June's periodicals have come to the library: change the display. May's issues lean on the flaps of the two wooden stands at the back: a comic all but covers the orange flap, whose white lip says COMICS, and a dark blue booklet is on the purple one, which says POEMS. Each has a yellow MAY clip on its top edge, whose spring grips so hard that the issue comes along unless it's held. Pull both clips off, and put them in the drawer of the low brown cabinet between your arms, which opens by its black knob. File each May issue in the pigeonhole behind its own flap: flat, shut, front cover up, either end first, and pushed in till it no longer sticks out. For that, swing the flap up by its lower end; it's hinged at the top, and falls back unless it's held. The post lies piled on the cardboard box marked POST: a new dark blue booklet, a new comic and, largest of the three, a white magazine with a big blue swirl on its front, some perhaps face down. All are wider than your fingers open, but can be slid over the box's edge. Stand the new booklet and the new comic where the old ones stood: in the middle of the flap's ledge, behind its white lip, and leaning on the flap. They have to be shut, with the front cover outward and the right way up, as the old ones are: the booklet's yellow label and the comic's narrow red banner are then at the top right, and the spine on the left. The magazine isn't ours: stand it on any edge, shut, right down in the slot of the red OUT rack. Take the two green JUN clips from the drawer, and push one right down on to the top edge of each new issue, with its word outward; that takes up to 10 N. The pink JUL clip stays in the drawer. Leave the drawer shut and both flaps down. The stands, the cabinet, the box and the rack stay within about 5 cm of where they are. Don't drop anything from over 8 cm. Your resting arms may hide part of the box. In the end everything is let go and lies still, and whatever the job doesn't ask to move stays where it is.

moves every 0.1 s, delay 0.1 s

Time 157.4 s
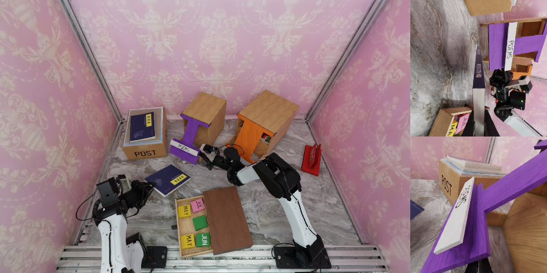C551 R486693385415514551546474585000 L448688337554553565533415542011

R482427471502500503500 L509489498504504495490
R487425477502500503500 L509489497504504494490
R492424484 L508489498503504494490
R496423491 L509489498503504494490
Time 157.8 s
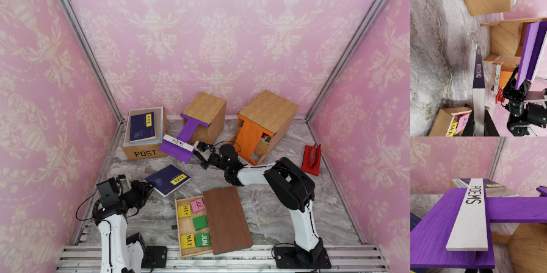C551 R481676378415514551546473585000 L448688337554553565533415542011

R497437495501500503500 L509489498503504494490
R497452495502500504500 L509489498504504494490
R497467495502500504500 L509489498504504494490
R497476495502500503500 L509489498503504494490
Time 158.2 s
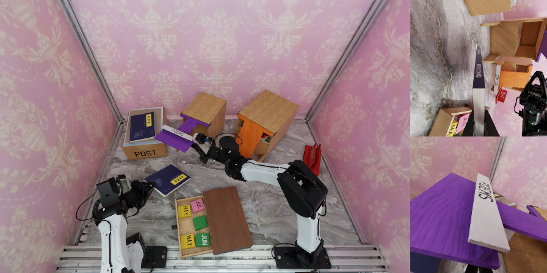C551 R481666378415515550546473585000 L448688337554553565533415542011

R497475495502500504500 L509489497503504494490
R497473495503500504500 L509489497503504494490
R497471496504500505500 L509489498504504494490
R497471496504500505500 L509489498504504494490
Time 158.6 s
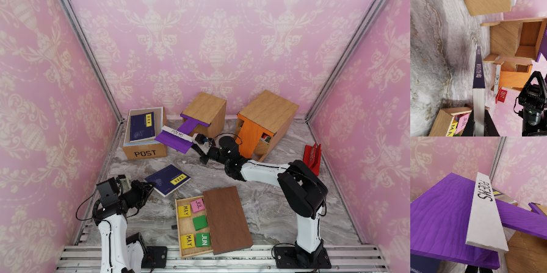C551 R481667378415517550545474585000 L448688337554553565533415542011

R497470496504500505500 L509489498503504495490
R497470496504500505500 L509489498503504495490
R497470496504500505500 L509489498503504494490
R497470496504500505500 L508489498504504494490
R497470496504500505500 L508489498503504494490
R498471496504500505500 L509489498503504495490
R498475496504499505500 L509489498504504495490
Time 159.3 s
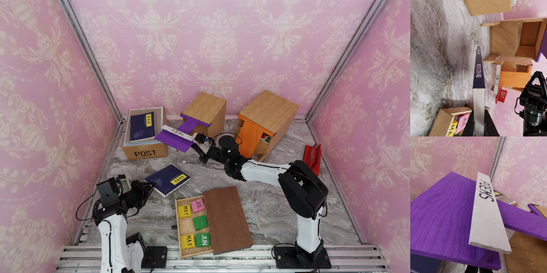C551 R481664378415515551546474585000 L448688337554553565533415542011

R498484497503499503500 L509489498504504494490
R499492498 L508489498503504494490
R499495498 L509489498503504495490
R499495498 L509489498504504495490
